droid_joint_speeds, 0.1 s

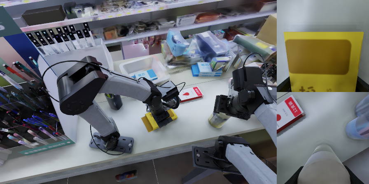R joints 3 41 38 -62 5 12, 169 -239 120, 42 -7 -91, -17 -98 0, 64. L joints -54 84 39 -32 -2 1, 160 22 17, 16 -16 -97, -82 -58 -4, 91. Camera -180 19 630, 61 18 -77, 17 -98 -9

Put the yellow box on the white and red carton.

[0.00, 0.00, 0.00, 0.00, 0.00, 0.00, 0.46, -0.01, -0.02, 0.00, -0.01, -0.05, -0.02, 0.00]
